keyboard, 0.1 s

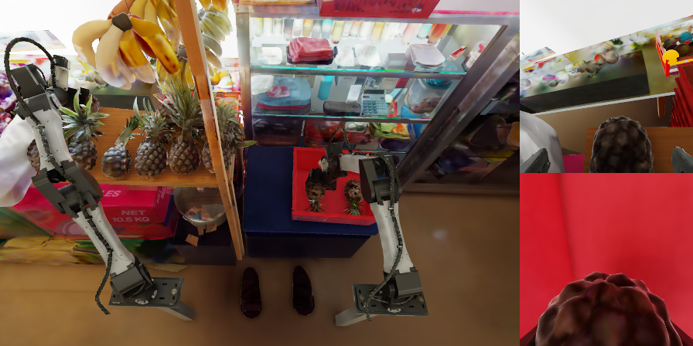R 244 1077 634, -39 92 10, 91 40 -11, 80. L -623 621 738, -15 45 88, 94 33 -1, 92. Camera 1555, 0 84 55, 100 0 0

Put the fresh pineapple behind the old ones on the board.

R> d3 r22 s5 i2 j1 x40 L> d3 r10 s9 l1
